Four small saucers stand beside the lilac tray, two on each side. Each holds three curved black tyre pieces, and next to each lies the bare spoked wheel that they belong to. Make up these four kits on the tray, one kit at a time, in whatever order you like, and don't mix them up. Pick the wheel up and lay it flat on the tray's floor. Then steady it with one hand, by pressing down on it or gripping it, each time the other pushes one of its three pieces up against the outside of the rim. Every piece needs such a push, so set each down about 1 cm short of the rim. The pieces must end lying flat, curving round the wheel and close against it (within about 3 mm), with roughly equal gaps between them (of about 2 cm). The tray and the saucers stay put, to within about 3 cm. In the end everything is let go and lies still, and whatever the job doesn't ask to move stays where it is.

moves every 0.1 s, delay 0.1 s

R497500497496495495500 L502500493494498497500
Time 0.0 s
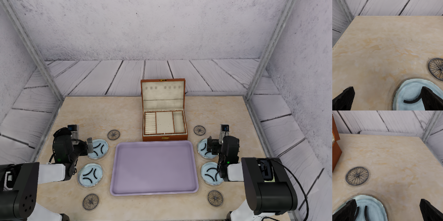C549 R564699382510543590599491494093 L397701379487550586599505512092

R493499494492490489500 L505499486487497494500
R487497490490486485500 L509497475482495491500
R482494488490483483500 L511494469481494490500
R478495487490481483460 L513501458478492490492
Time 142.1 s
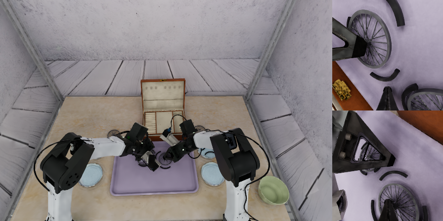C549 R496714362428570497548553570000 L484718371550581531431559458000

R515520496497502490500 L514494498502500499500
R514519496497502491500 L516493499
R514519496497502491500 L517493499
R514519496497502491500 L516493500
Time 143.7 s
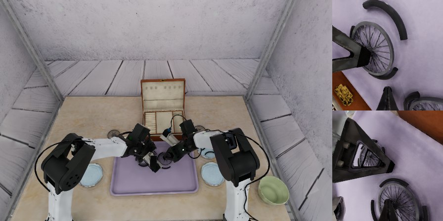C549 R496715362428570497548553570000 L486717370550582530430558458000

R514518497498502491500 L503464491503501498500
R514518496497502491500 L503474475501501499500
R514518496497502491500 L502486462
R514518496497502491500 L501495455498499502500
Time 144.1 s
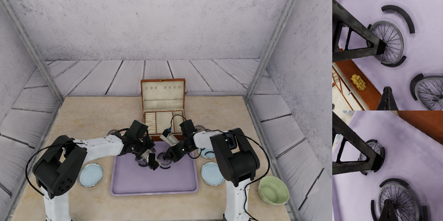C549 R496715362428570497548553570000 L486710367551580531431560459000

R513518496498502491500 L508496460
R513518497498502491500 L517492469502497500500
R514518497498502491500 L523489474504496498500
R514518496497502491500 L524488475504495498500
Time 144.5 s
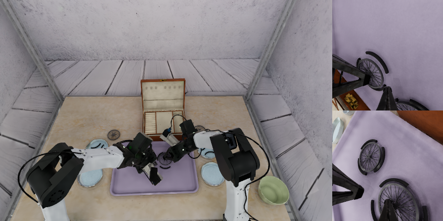C549 R496715362428570497548553570000 L489713352549583525427555459000

R514518496497502491500 L524494484504495498500
R513518496498502491500 L525498494504495497500
R513518497498502491500 L517504503504495497500
R514518497498502491500 L510511507503495498500
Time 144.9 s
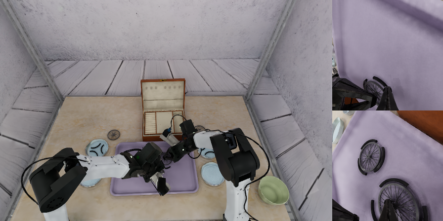C549 R496715362428570497548553570000 L496714344550582526428557460000

R514519496497502491500 L505509507503495499500
R514518496497502491500 L504506506503496499500
R514518496497502491500 L503502504502497499500
R514518496497502491500 L501502503502497500500
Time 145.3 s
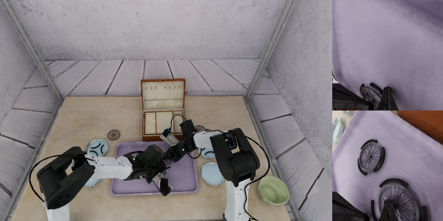C549 R496715362428570497548553570000 L498718346550582528429558459000

R513518497498502491500 L500502501
R513518497498502491500
R513518497498502491500 L499502501
R514518496497502491500 L499502501
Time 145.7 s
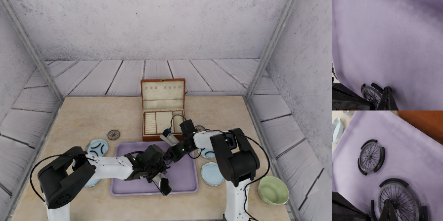C549 R496715362428570497548553570000 L498718346551581529430559459000

R514518496497502491500 L500498505500499500500
R514518496497502491500 L502495509
R513518497498502491500 L503495512
R513518497498502491500 L504495514
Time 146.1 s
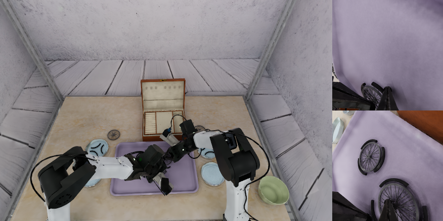C549 R496715362428570497548553570000 L499718347550581530430559459000

R513518497498502491500 L502495514
R513518496498502491500 L502495513
R514518496497502491500 L502495510
R514518496497502491500 L503495510
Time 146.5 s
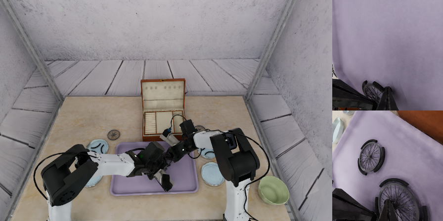C549 R496715362428570497548553570000 L499718350550581530431558458000

R514519496497502491500 L503495511
R513518496498502491500 L503495512
R513518496498502491500 L502492507503500499500
R513518496497502491500 L502490502505499498500
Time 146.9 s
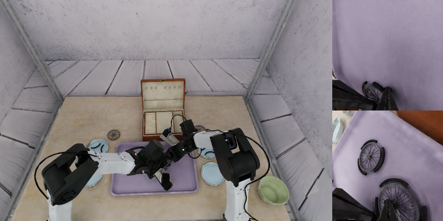C549 R496715362428570497548553570000 L499718350550582528430557458000

R510512497498501494500 L501489499505499498500
R506506500500500497500 L501489495504499498500
R502500502502500500500 L499483494
R499495504503499502500 L498478493501499500500
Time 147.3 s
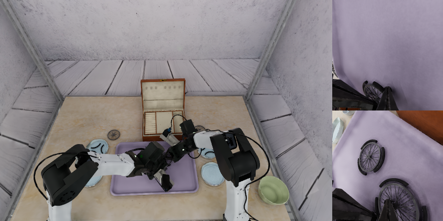C549 R496715362428570497548553570000 L499718350550581531431559459000

R496490505504499504500 L501468495
R493484507505498507500 L504459499502500497500
R494485507505498506500 L506462502503500497500
R495486506504498506500 L507469504503500496500
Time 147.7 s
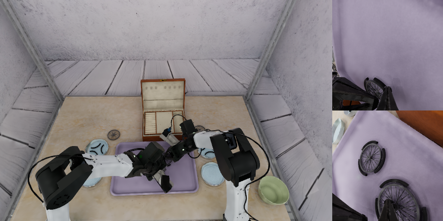C549 R496714362428569497547553570000 L498714348549582531430557458000

R496487506504498505500 L506477503502500497500
R496487506504499504500 L504482502
R496488506504499504500 L505481502502500497500
R497488506504499504500 L506480503502500497500
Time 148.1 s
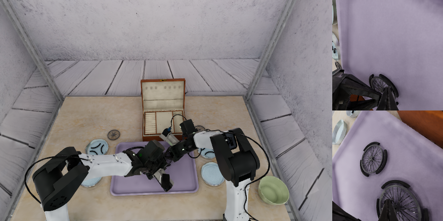C549 R495714362427568497546553571000 L498712348549582531430558458000

R497489506504499504500 L506481503502500497500
R498490505503499503500 L505485502502500497500
R498491504503499502500 L502493500
R498492504
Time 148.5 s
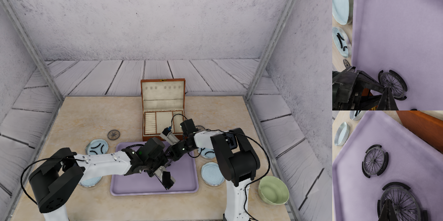C549 R495713363425566497545554572000 L500707349551579533432561459000

R498493503 L499503499
R499495502 L499503499
R500496501 L499503500
R500498501 L499503500
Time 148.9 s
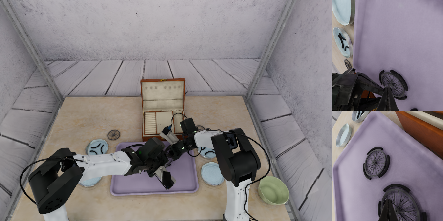C549 R494711364424565498544553573000 L500706349551579533432561459000

L499503500
L499503500
L499503500
L499503500
L499503499
L499503499
L499503499
L499503500
L499503499
L499502499
L499502499
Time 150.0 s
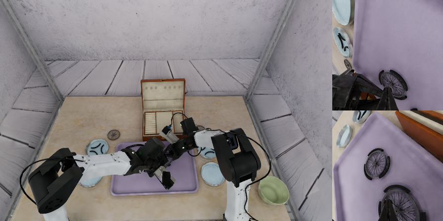C549 R494711364424565498543552573000 L500707349551579533432561459000

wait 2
R498495501501500501500 L500494500
R495490502502500503500 L499488500
R495484502502500503500 L496484498
R496479502501500503500 L493478496
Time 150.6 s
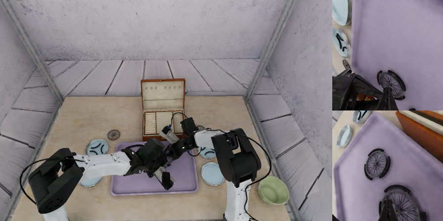C549 R494710364424565499543552573000 L499707348550580532431560458000

R496476501 L492475495
R497477499 L491475494
R505485499496505495500 L495483505501501499500
R513493500493510490500 L498490516501501499500
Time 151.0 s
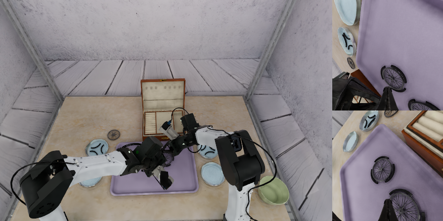C549 R493703366423563500542551575000 L498702347551579533432561459000

R522499503493514486500 L504496531
R529504505493516484500 L511498541501502497500
R530506507494516485500 L513501539500503497500
R532513508494516485500 L511512528500504497500
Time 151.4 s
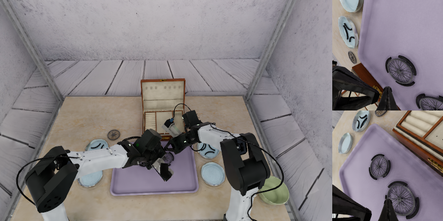C549 R498700366429571505554549568000 L498702357551579535433562458000

R530518507495516485500 L510516518501504497500
R527520507496515486500 L510519512501504496500
R521517504497512489500 L509512509501504496500
R515519501497508492500 L507507507501503496500
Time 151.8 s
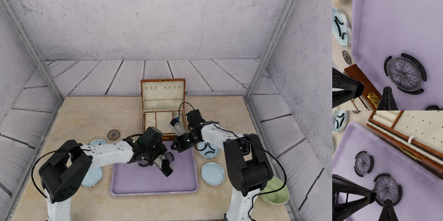C549 R505703369439578511568544559000 L499708362551579534433562459000

R511521499498505495500 L505506505501502496500
R509522498498504496500 L504507503501502496500
R508523499498503497500 L502510501500502497500
R506523499498503497500 L502510501500502498500
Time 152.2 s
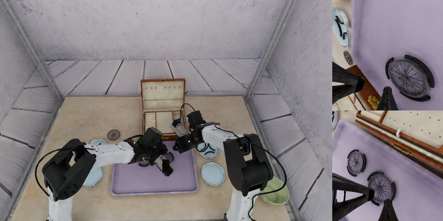C549 R508705369442580512571543556000 L500710364554577535434564460000

R505522500498503497500 L502506502
R505525498498503497500 L502503502
R505526498497503497500 L501502501
R505527497497502497500 L501503500
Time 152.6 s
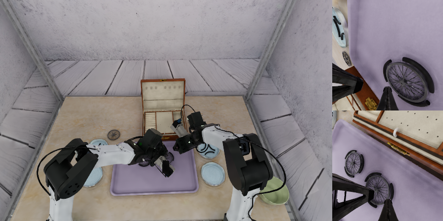C549 R508707370442580514571542557000 L500711364554576535435565461000

R505524498497502497500 L500503500
R505521497497502497500 L500503500
R505519497497502497500 L500502500
R505518497497502497500
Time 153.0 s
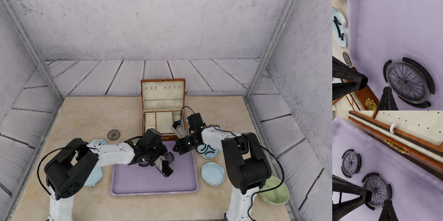C549 R508709370442580514571542557000 L500712364555576535435565461000

R505518497497502497500
R505519496497502497500
R505516496497502497500
R504509498498502498500
